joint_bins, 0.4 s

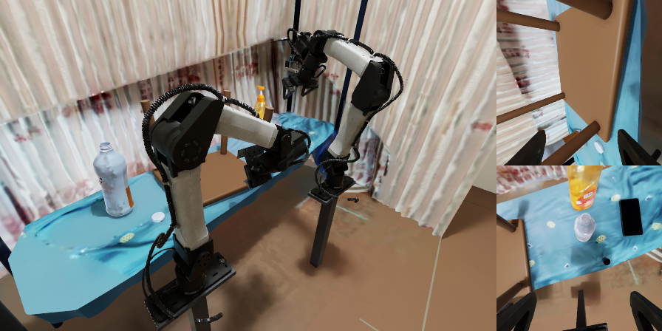R joints -10 73 92 -79 0 0, 272 -361 752, 49 -9 -87, -19 -98 0, 93. L joints -89 91 62 -53 -56 12, 145 20 609, 83 -7 -55, -54 8 -84, 72. Camera -357 444 1017, 64 -57 -52, -66 -75 0

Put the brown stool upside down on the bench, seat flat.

128 128 128 128 128 128 254 127 128 125 126 128 128 194
